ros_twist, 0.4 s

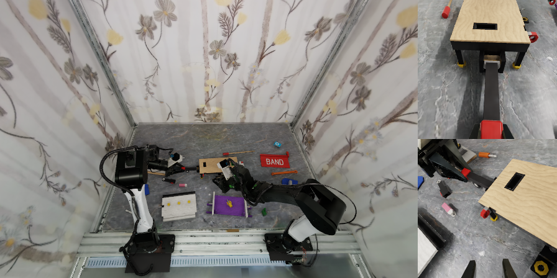R 271 12 87, 44 71 -54, 66 -67 -34, 24. L 361 198 36, 5 -88 -47, -100 -7 4, 19. Camera -127 63 893, 64 -2 -77, -1 -100 1

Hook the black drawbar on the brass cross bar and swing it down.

right_twist: {linear: {x: 0.000, y: 0.000, z: 0.000}, angular: {x: 0.00, y: 0.00, z: 0.00}}
right_gripper: {position: 0.024}
left_twist: {linear: {x: 0.000, y: 0.000, z: 0.001}, angular: {x: 0.00, y: 0.00, z: 0.00}}
left_gripper: {position: 0.017}
